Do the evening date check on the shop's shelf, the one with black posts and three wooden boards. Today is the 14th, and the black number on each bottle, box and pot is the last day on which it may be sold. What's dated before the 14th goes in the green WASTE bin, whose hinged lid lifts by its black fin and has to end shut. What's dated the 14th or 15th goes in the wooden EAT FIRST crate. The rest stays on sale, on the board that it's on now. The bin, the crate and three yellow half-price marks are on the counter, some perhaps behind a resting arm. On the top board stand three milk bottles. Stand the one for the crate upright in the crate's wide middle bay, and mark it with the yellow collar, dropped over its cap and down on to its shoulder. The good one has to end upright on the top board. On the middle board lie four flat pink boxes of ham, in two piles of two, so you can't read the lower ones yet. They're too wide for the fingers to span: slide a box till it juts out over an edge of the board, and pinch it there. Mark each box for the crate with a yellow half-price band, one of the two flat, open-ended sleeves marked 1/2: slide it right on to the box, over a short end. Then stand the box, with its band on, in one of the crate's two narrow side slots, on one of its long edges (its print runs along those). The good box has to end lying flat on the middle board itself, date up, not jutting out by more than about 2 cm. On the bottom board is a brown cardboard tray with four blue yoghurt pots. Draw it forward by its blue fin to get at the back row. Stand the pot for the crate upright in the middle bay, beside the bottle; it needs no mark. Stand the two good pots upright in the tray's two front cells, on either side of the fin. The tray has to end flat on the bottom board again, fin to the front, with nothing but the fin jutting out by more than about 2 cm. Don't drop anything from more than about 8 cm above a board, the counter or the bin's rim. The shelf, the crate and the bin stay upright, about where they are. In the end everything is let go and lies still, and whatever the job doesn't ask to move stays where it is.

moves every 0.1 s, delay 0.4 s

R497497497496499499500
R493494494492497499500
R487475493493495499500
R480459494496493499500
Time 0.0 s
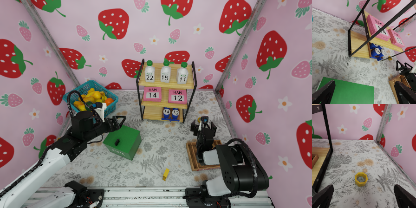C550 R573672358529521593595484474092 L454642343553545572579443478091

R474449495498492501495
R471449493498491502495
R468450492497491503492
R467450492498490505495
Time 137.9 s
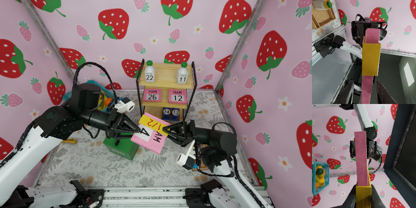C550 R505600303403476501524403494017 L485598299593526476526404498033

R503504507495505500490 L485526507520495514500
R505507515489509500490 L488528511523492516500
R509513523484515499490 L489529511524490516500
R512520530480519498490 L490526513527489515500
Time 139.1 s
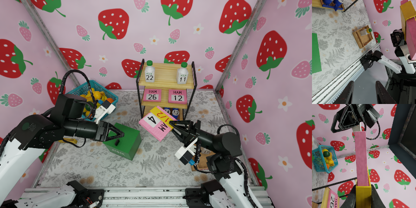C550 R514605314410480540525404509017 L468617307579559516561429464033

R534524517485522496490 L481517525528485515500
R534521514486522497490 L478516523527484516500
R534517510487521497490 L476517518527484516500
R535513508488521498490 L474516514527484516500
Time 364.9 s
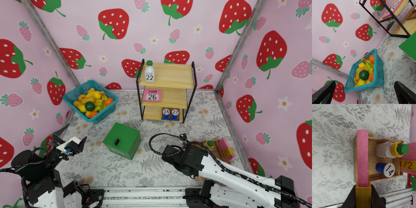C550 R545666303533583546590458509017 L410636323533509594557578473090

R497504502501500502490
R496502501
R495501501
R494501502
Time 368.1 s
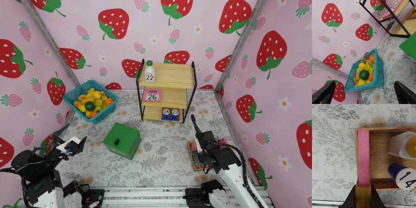C550 R554675305498595531600499509017 L410636323532509594557578473090

R496498507503498502490
R497498506503499502490
R497498504502499502490
R497499502
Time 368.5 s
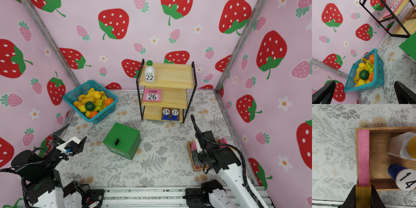C550 R554675305498595532599499510017 L410636323532509594557578473090

R497499500
hold
hold
hold
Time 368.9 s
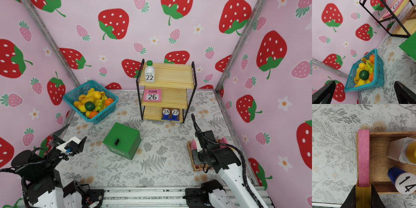C550 R554674306497594534599499511017 L410636323532509594557578473090

hold
hold
R500502500
R500504500
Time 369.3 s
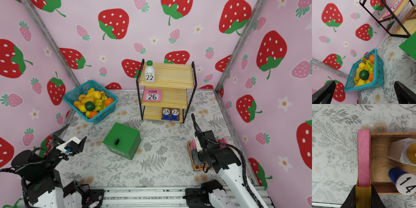C550 R554674306497594534599500511017 L410636323532509594557578473090

R500504500500501500519
R500504499500501500519
R500502500500501500516
R501502499
R501503499
R501502499
R501502499
hold
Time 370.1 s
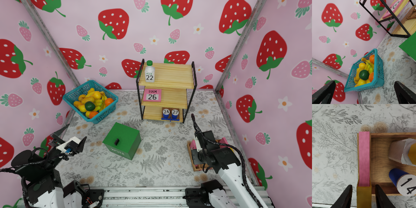C550 R554675307497594534599500511034 L410636323532509594557578473090

R502490491497500500500
R504479483494500499500
R503460485496500499500
R502447490499499500500
R507442505507500502533
R512444516513500502533
R522449524516503501540
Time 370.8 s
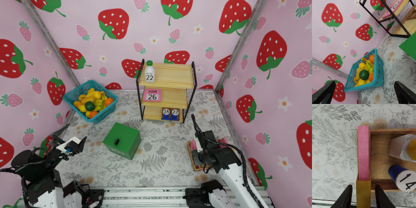C550 R554671305497595532599500510034 L410636323532509594557578473090

R525451529518504500525
R524456528517503500513
R520459528517501500500
R510471520513498500500
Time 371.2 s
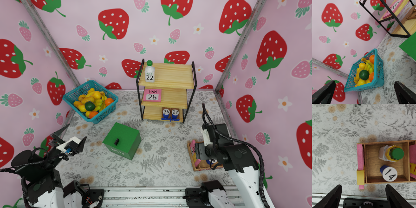C550 R558652309497589545600501505078 L410636323532509594557578473090

R502480514509496499500
R497486509506495499500
R498488507505496499500
R498488507505497499500
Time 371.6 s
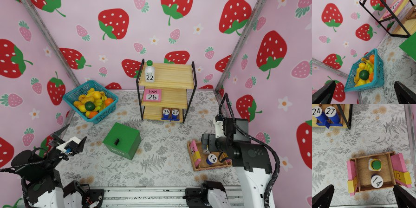C550 R567642316501582557600502495090 L410636323532509594557578473090

R498488506505497499500
R499490506504498499500
R499494504503498499500
R499497502
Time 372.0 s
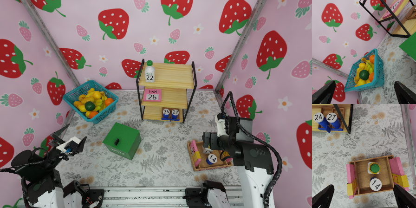C550 R566641317500581558600502497090 L410636323532509594557578473090

hold
hold
hold
hold
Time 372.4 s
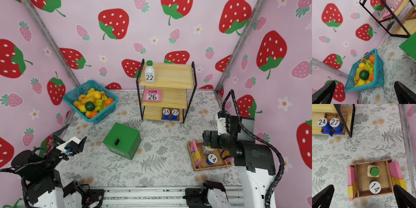C550 R566639318500579561600501499090 L410636323532509594557578473090

hold
hold
hold
hold
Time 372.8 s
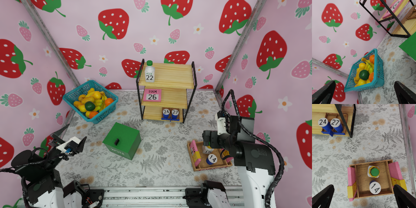C550 R566639318499579561600501499090 L410636323532509594557578473090

hold
hold
hold
hold
